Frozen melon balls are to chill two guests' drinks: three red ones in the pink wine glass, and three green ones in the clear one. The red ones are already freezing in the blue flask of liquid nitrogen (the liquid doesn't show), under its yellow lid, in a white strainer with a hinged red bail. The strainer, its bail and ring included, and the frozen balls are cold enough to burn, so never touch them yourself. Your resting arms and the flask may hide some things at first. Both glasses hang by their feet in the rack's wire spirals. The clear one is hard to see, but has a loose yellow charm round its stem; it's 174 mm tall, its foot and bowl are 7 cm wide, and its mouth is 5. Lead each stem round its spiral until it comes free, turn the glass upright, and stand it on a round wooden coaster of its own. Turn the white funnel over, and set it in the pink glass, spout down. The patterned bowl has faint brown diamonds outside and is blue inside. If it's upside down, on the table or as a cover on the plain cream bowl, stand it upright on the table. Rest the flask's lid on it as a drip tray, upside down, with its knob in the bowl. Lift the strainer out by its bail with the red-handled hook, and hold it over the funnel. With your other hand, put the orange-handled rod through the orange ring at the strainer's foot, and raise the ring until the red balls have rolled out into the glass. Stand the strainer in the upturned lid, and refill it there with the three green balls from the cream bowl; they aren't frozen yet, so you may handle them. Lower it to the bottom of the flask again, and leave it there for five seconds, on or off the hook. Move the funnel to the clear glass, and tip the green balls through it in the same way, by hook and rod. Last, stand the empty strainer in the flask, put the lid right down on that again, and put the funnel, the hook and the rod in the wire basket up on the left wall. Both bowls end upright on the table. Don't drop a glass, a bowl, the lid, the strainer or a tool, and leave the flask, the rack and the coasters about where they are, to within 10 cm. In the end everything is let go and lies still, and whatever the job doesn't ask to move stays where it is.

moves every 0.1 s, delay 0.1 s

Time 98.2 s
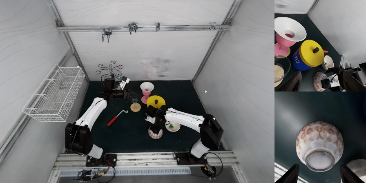C550 R541707334501600500562500579072 L502653375590532528543435437071

R500510501500501499500
R500503502501501500500
R500501502501501500491
R500501501500501500491
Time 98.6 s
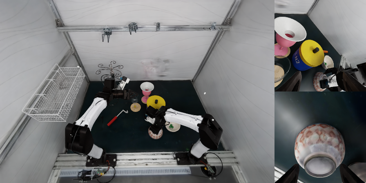C550 R540708334500600500562500579070 L502653375590532528543435437071

R500501500500501500482
R501501500500501500482
R501501500500501500482
R501501500500501499482
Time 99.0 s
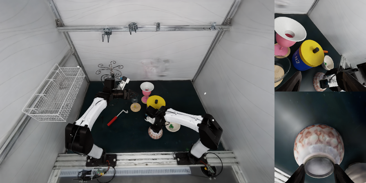C550 R540708334500600501562499578050 L502653375590532528543435437071

R501501500500501499491
R501501500500501499491
R501501499499500500491
hold
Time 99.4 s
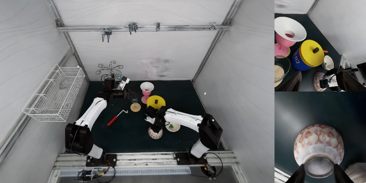C550 R540708334500600501562499578050 L502653375590532528543435437071

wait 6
R501491500 L497498488499500497500
R500481500 L494495477499500494500
R500465500499502502490 L488491456498501489494
R498450501499503505490 L484482442499502485494
R491437502496510514490 L483474434500503481488
